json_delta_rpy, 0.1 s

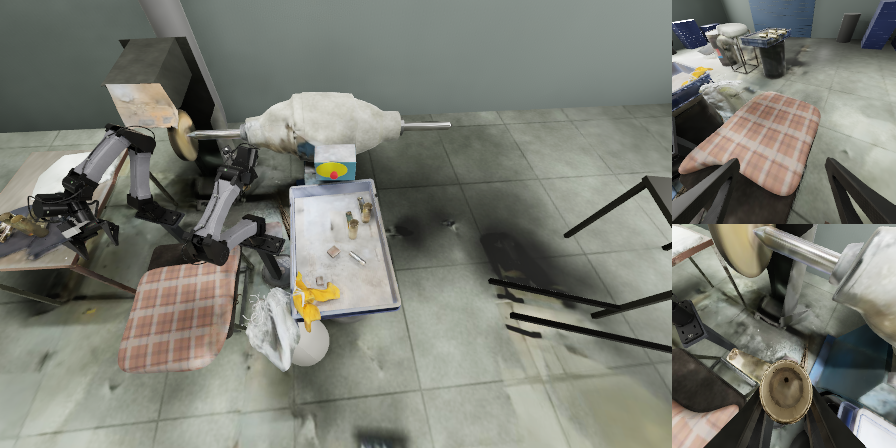R 163 -151 229, 51 58 -64, 78 -63 5, 38. L -263 162 218, -59 -69 -42, -75 66 -5, 91. Camera -431 -720 1027, 51 14 -85, 27 -96 0

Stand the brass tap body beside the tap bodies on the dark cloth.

{"right": {"position": {"x": -9.6, "y": 9.9, "z": -1.0}, "rotation": {"roll": -0.2, "pitch": 0.0, "yaw": 2.9}, "grip": 0.00}, "left": {"position": {"x": 9.1, "y": -5.3, "z": 0.5}, "rotation": {"roll": 0.0, "pitch": -0.2, "yaw": 2.8}, "grip": 1.00}}
